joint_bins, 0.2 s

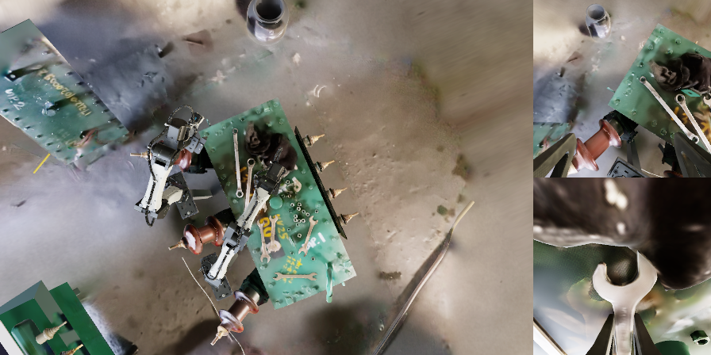R joints 37 145 125 -70 0 -13, 389 86 13, 0 0 -100, 77 -64 0, 18. L joints 44 76 99 -83 6 11, 212 386 326, 43 27 -86, 53 -85 -1, 94. Camera 423 35 2001, -1 4 -100, 92 -40 -3

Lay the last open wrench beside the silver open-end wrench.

130 126 145 107 128 130 0 128 128 128 128 128 128 255
